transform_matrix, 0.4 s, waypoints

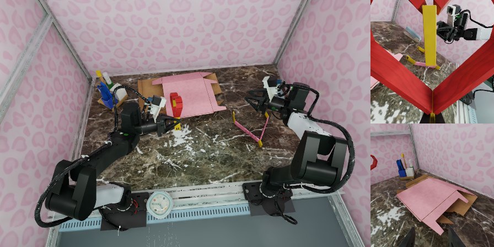R 347 -260 213, 60 78 -15, 78 -62 -10, 42. L 254 55 207, 19 -97 -16, -81 -25 53, 3. Camera -164 39 869, 52 -2 -85, -8 -100 -3
right matrix: 0.176 0.779 0.601 0.347 0.057 -0.618 0.784 -0.260 0.983 -0.104 -0.153 0.213; gripper: 0.042
left matrix: 0.551 -0.814 0.187 0.254 -0.035 -0.246 -0.969 0.055 0.834 0.527 -0.164 0.207; gripper: 0.003

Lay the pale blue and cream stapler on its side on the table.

right matrix: 0.370 0.475 0.798 0.400 0.076 -0.872 0.483 -0.354 0.926 -0.118 -0.359 0.175; gripper: 0.052
left matrix: 0.923 -0.253 0.290 0.260 0.095 -0.581 -0.808 0.086 0.373 0.774 -0.512 0.165; gripper: 0.000
